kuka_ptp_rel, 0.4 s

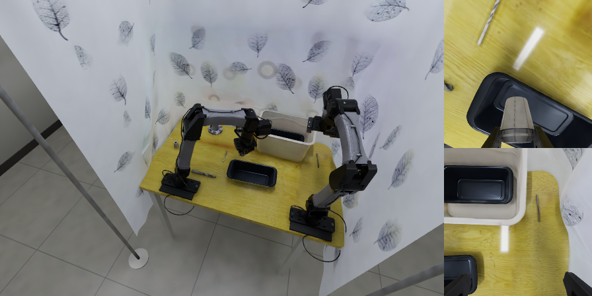R joints 16 77 99 -85 8 13, 269 -272 309, 45 0 -89, 2 -100 1, 92. L joints -59 105 94 -80 -7 -92, 193 55 143, 10 10 -99, 54 -84 -3, 32. Camera -570 -74 998, 65 21 -73, 31 -95 0

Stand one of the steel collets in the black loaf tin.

L: PTP_REL {A1 -0.20, A2 6.45, A3 8.06, A4 -0.52, A5 9.60, A6 3.28}
L: GRIP(0.0)
